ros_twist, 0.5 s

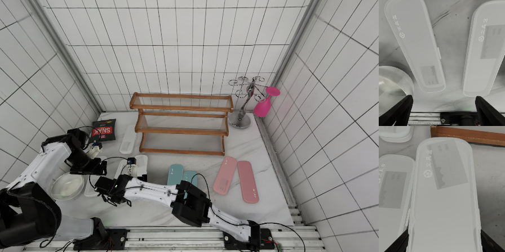R 235 191 55, 63 3 -78, 5 -100 0, 72. L 241 375 108, -1 0 -100, -5 -100 0, 87. Camera -56 -59 791, 65 0 -76, -1 -100 0

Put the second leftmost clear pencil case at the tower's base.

right_twist: {linear: {x: -0.002, y: -0.123, z: 0.010}, angular: {x: -0.01, y: 0.01, z: 0.00}}
right_gripper: {position: 0.031}
left_twist: {linear: {x: 0.013, y: -0.117, z: -0.035}, angular: {x: 0.00, y: 0.00, z: -0.01}}
left_gripper: {position: 0.092}
